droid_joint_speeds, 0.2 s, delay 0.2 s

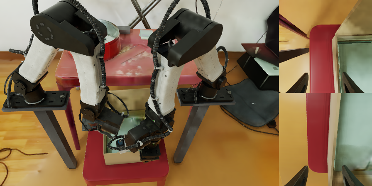R joints 123 129 40 6 4 29, -142 -70 -150, 0 14 -99, 100 7 1, 59. L joints -111 129 37 -10 -22 -113, -8 114 -136, 43 5 -90, 0 -100 -5, 59. Camera -457 0 516, 69 -8 -72, -7 -100 4

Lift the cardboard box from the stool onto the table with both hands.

[0.01, 0.08, 0.02, 0.01, 0.02, 0.04, 0.38, 0.05, 0.13, 0.04, 0.07, -0.01, 0.01, 0.38]
